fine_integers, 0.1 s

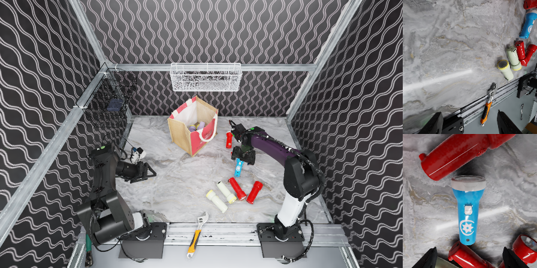R 319 -165 102, 6 -4 -100, -32 -95 1, 70. L 199 286 179, 14 -60 -79, 0 -80 60, 59. Camera -130 48 891, 63 0 -78, 1 -100 0
31888,-16477,10206,30734,-5052,996,6963,19856,28647,17890,24893,626,1699,5900

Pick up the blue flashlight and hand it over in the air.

31580,-17177,6402,30701,-5147,727,6956,19851,28646,17893,24887,628,1683,5956
